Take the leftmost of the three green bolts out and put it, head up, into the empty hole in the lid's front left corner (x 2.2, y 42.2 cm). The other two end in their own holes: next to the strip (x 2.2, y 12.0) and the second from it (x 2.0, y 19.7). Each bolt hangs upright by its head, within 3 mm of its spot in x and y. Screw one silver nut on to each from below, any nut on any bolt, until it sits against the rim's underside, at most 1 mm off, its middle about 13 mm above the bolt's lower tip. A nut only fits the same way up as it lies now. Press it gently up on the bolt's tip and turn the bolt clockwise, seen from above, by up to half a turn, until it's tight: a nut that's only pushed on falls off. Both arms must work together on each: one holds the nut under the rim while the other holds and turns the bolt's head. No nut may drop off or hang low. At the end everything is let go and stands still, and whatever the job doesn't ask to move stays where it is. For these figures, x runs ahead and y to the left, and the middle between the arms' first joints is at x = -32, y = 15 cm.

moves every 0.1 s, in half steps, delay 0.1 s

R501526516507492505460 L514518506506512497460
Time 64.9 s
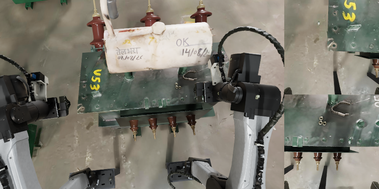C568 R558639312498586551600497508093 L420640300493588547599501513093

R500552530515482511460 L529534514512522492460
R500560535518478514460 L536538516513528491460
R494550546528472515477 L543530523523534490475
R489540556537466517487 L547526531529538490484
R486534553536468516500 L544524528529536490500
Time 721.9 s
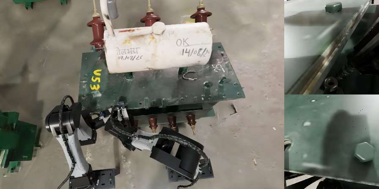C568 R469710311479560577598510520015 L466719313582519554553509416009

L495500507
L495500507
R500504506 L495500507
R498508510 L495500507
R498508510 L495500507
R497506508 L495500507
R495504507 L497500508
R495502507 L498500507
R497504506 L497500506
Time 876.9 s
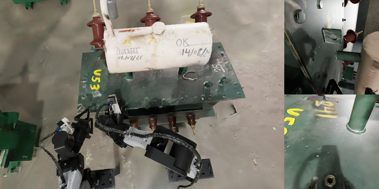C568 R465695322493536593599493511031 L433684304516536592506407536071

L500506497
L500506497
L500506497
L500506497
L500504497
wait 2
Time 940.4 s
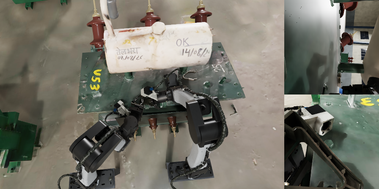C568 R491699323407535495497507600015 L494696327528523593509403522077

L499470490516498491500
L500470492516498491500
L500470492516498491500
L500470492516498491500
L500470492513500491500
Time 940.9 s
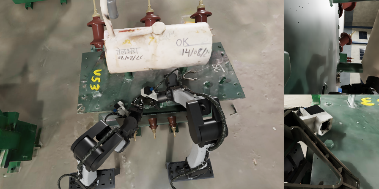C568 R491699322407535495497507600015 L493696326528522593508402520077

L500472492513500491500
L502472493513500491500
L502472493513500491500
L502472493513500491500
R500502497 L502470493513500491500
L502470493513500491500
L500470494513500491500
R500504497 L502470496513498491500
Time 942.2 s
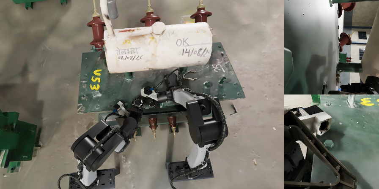C568 R491699322406535495498508600015 L493696326528521594508402520077

R500504497 L502472496513500491500
R500504497 L502472496513500491500
R500504497 L502472496513500491500
R500506497 L502472496513500491500
R500506497 L502472496512500492500
R500504497 L502472496512500492500
R500504497 L502472496512500492500
R500504497 L502472496512500492500
R500504497 L502472496512500492500
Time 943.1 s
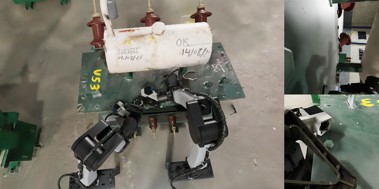C568 R491699322406534495497507600015 L493696326528521594508402520077

R500504497 L503470497512500492500
R500504500 L504470502512498492500
R499506501 L504470504512498492500
R500506500 L504472504512498492500
R499506501 L503472503510500491500
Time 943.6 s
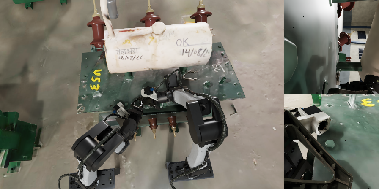C568 R491699322406534495497508600015 L493696325528521594508402519077

R500506503 L501472501510500491500
R499506501 L501472499510500491500
R499506501 L500472497510500491500
R500506500 L500472497510500491500
R500508503 L500474494510500491500
R499508501 L500474497510500491500
R499508501 L501472499510498491500
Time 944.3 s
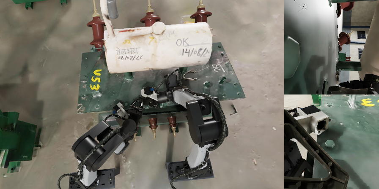C568 R491699322406534495497508600015 L493696324528520594508402519077

R499508501 L503472500509498492500
R501508501 L501472501509498492500
R501508501 L501474501509500492500
R500508500 L501474501509500492500
R499508501 L501474501509500492500
R499508501 L501474501509500492500
R500510500 L501472501509500492500
R501510501 L501472501509500492500
R501510501 L501472501509500492500
R499510501 L501472501509500492500
R499510501 L501472501509500492500
R500510500 L501472501509500492500
R501510501 L503472503509500492500
R501510501 L503472503509500492500
R500510500 L503472503509500492500
R499510501 L503472503509500492500
R499510501 L503472503509500492500
R500510500 L503472503509500492500
R501510501 L503472503509500492500
R501510501 L503472503509500492500
R500510500 L503472503509500492500
R500510500 L503474503509500492500
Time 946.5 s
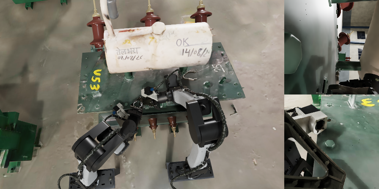C568 R491699322406534495497508600015 L493696324528520594508402518077

R500510500 L503474503509500492500
R499510501 L503474503509500492500
R500510500 L503476503509500492500
R501510501 L503476503509500492500
R501510501 L503476503509500492500
R500510500 L503476500509500492500
R500508500 L504476499509500492500
R500508500 L503476497509500492500
R501508501 L504476496510500491500
R500508503 L506476497510500491500
R500508500 L504476499510500491500
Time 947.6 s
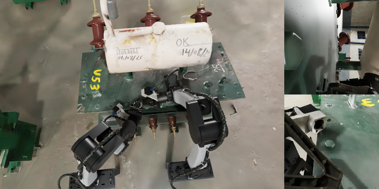C568 R491699322406534495497508600015 L492696323528520594508402519077

R499508501 L506476500510500491500
R499506501 L506476500510500491500
R501506501 L506476500510500491500
R501506501 L506476500510500491500
R501506501 L506476500510500491500
R500506503 L506476500510500491500
R499506501 L506476500510500491500
R500506503 L506478500510500491500
R500506503 L506478500510502491500
R501506501 L506478500510502491500
R500504503 L506476500510502491500
R500506503 L506476500510502491500
R499504501 L506478500510502491500
R499504501 L506476500510502491500
R500504503 L506476500510502491500
R501504501 L506476500510502491500
R501504501 L506476500510502491500
R500504503 L506476500510502491500
R500504503 L506476500510502491500
R499504501 L506474500510502491500
L507474502510500491500
R500504503 L506474503510500491500
R501504501 L506474503509500492500
R501504501 L506474503510502491500
R500502503 L506474503509502492500
L506474503510500491500
L506474503510500491500
L504474502509500492500
L506472500509502492500
L507472499509500492500
L507472499509500492500
L507472499509500492500
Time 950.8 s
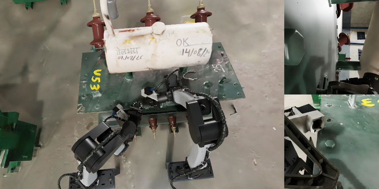C568 R491699322406534495497508600015 L492696323527520594508402518077

L506472500509502492500
L507472502509502492500
L507472502509502492500
L507470502509502492500
L507470502509502492500
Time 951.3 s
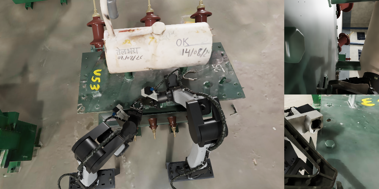C568 R491699322406534494497509600015 L492696322527520594508402518077

L507470502509502492500
L506470503509500492500
L506470503509500492500
L506470503509500492500
L507472502509502492500
L507472502509502492500
R501506499500500494490 L507472502509502492500
R500512497498500489490 L506472503509500492500
R502518496496500484490 L506472503509500492500
R504524496495500480490 L506472503509500492500
R505528493495500477490 L507472502509502492500
R506528492497500481490 L507474502509502492500
R506526492498502483490 L506474503510502491500
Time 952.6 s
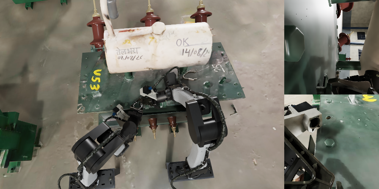C568 R491699322408539493497511599015 L493696322527520594508402518077

R507524493498502486490 L504474502510500491500
R507524493498502486490 L504474502510500491500
R507522493498502486490 L504474502510500491500
R507520493498502486490 L504474502510500491500
R507520493498502486490 L506474503510502491500
R507518493499502487490 L506474503510502491500
R507516493499502487490 L504474502510500491500
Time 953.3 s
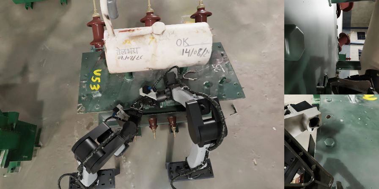C568 R491699322408539493497511599015 L493696322527520594508402518077

R507514493499502487490 L503474503510500491500
R507512493499502487490 L503474503510500491500
R507512493499502487490 L506474503510500491500
R507510493499502487490 L503474503510500491500
R507508493499502487490 L503474503510500491500
R507508493501502489490 L504474504510502491500
R507506493501502489490 L504474504510502491500
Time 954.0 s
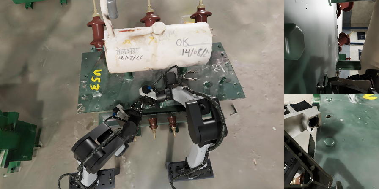C568 R491699322409540493498512599015 L493696322527520594509402518077

R507506493501502489490 L503474503510500491500
R501492499505500493490 L503474503510500491500
R497478503510498499490 L504472504510500491500
R497478503508498500490 L504472504510500491500
R497478503508498500490 L504472504510500491500
R497478503508500500490 L504472504510500491500
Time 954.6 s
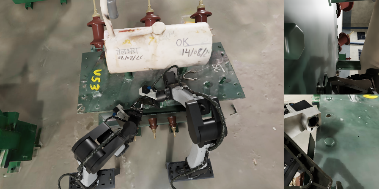C568 R491699322409541493498512599015 L493696322527520594509402518077

R497480503508500500490 L504472504510500491500
R497478503510500502490 L504472504510500491500
R497478503510500502490 L504470504510500491500
R497478503510498502490 L504470504510500491500
R497478503510498502490 L504470504510500491500
R497478503510500502490 L504470504510500491500
R497478503510500502490 L504470504510500491500
R497476503510500502490 L504470504510500491500
R497476503510500502490 L504470504510500491500
R497476503510500502490 L504468504510500491500
R497476503508500503490 L504468504510500491500
R497476503508500503490 L504470504509500492500
R497476503508500503490 L504470504509500492500
R497476503510500502490 L504470504509500492500
R497476503510500502490 L504470504509500492500
R498478504508500503490 L504470504510500491500
R498478504507500505490 L504472504510500491500
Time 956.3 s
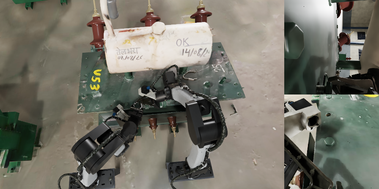C568 R491699322410543493498511599015 L493696322527520594509402518077

R498478504507500505490 L504472504510500491500
R497478503507498505490 L504472504510500491500
R497480503507498505490 L504470504510500491500
R497478503507500505490 L504472504510500491500
R497478503507500505490 L504472504510500491500
R497478503507500505490 L504472504510500491500
R498480504507500505490 L504472504510500491500
R498480504507500505490 L504472504510500491500
R498480504507500505490 L504472504510500491500
R497480503507500505490 L503472503510500491500
R497480503507498505490 L503472503510500491500
R497480503507498505490 L503472503510500491500
R497482503507500505490 L503472503510500491500
R497482503507500505490 L503472503510500491500
R497482503507500505490 L504472502510500491500
R498482504507500505490 L503472503510500491500
R497484503507500505490 L503472503510500491500
R497484503507498505490 L504472502510502491500
R497484503507498505490 L504472502510500491500
R498484504507500505490 L503474503510500491500
R497484503507500505490 L501474501510500491500
R497484503507500505490 L503474503510500491500
R497486503507498505490 L501474501510500491500
R498486504507498505490 L501474501510500491500
R497486503507498505490 L501474501510500491500
R497486503507500505490 L501474501510500491500
R497486503507498505490 L501474501510500491500
R499486501507500505490 L501474501510500491500
R497486503507500505490 L501474501510500491500
R497488503507498505490 L501474501510500491500
R497488503507498505490 L501474501510500491500
R498488504507500505490 L501474501510500491500
R497488503505500506490 L501474501510500491500
R497488503507498505490 L501474501510500491500
R497488503507498505490 L501474501510500491500
R497488503507498505490 L501474501510500491500
R497488503505498506490 L501474501510500491500
R497488503507498505490 L501474501510500491500
R497488503507498505490 L501474501510500491500
R497490503507498505490 L503472503510500491500
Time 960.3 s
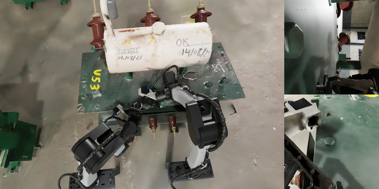C568 R491699322410543493498511599015 L493696322527520594509402518077

R497490503505498506490 L503472503510500491500
R497490503505498506490 L503472503510500491500
R497490503507498505490 L503472503510500491500
R496490501507498505490 L503472500510500491500
R497490503505498506490 L503472500510500491500
R497492503505498506490 L503470500510500491500
R497492503505498506490 L503470503510500491500
R496492501505498506490 L503470503510500491500
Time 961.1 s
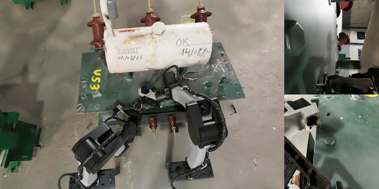C568 R491699322410543493498510599015 L493695322527520594508402518077

R496492501505498506490 L503470503509500489500
R496494501505498506490 L503470503510500491500
R496494501505498506490 L503470503510500491500
R497494503505498506490 L501468504510500491500
R497496503505498506490 L503468506510500491500
R497496503505498506490 L503468506510500491500
R496496501505498506490 L503466506510500491500
R496496501505498506490 L503466506510500491500
R496498501505498506490 L503466506509500492500
R496498501505498506490 L503464506510500491500
R496498501505498506490 L503464506509500492500
R497496503505498506490 L503464506509500492500
R497496503505498506490 L503464506509500492500
R499496501504498504490 L503464506509500492500
R497496500504498504490 L503464506509500492500
R496498501504498504490 L503464506509500492500
R496498501504498504490 L503466506509500492500
R496498501504498504490 L503466506510500491500
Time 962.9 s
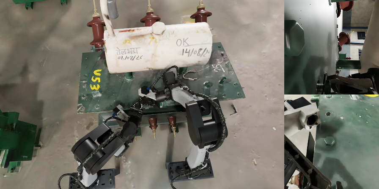C568 R491699322410543494498510599015 L493695322527520594509402519077

R499498501504500504490 L503468506510500491500
R499498501504500504490 L503468506510500491500
L503468506510500491500
R497494503 L503468506510500491500
R497494503 L503468506510500491500
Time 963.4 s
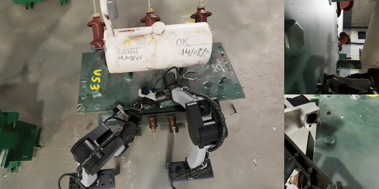C568 R491700322410543494498509600015 L493695321528521594509402519077

R496494501 L503468506510500491500
R497494500 L503468506510500491500
R497496500 L504470507510500491500
R499496501 L504470510510500491500
R499496501 L504472513510500491500
R499496501 L504472516510500491500
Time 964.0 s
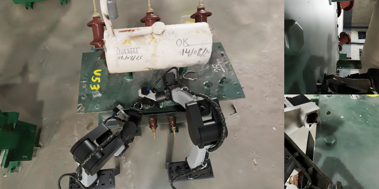C568 R491700322410543494498508600015 L493695321528521594509402519077

R497496500 L505472514510500491500
R497496500 L508474512510500491500
R497496500 L508474512510500491500
R499496501 L508474512510500491500
L505474512512500489500
R499498501 L505474512510500491500
L505474512512500489500
R497500500 L507476510510500491500
L507474510512500489500
L505476512512500489500
L505476512512500489500
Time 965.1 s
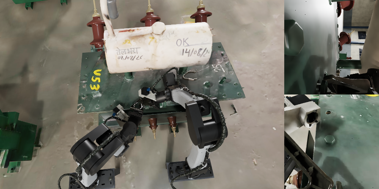C568 R491700322410543494498508600015 L493695321528521594509402519077

L505476512512500489500
R499504499499498501490 L507476510512500489500
R499512496496500498490 L507476510512500489500
R500518494493500498490 L507476510512500489500
R502520493494500497490 L505478512512500489500
R502520493494500497490 L507478510512500489500
R502520493494500497490 L507476510512500489500
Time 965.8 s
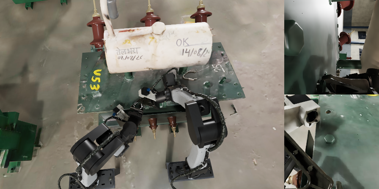C568 R491701322410543494498508600015 L493695322528521594509402519077

R502518493494500497490 L505476509512500489500
R502518493494500497490 L505476509510500491500
R502520493494500497490 L505476509512500489500
R502518493493500495490 L505478509510500491500
R502518493493500495490 L505478509510500491500
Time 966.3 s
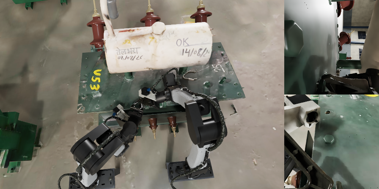C568 R491701322409542495497507600015 L493695322528521594509402519077

R502518493495500494490 L505478509510500491500
R503518492495500494490 L505478509510500491500
R502518493495500494490 L505478509510500491500
R503518492495500494490 L505478509510500491500
R503518492493500495490 L504476507510500491500
R502516490492500494490 L501476504510498491500
R502518490492500494490 L500474503510498491500
